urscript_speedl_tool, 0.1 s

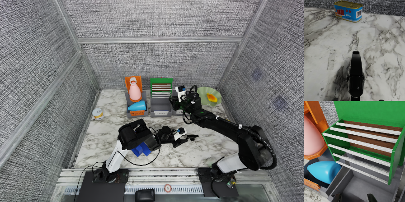R 122 610 556, -56 27 78, 83 17 53, 26. L 210 804 372, 94 28 18, 19 -1 -98, 39. Camera 856, -1 75 66, 100 2 0

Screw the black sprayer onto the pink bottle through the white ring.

speedl(in_tool([0.000, 0.000, 0.000, 0.00, 0.00, 0.00]), a=5) # right
rq_move(184) # right
speedl(in_tool([0.002, -0.003, 0.002, 0.02, -0.02, -0.01]), a=5) # left
rq_move(149) # left
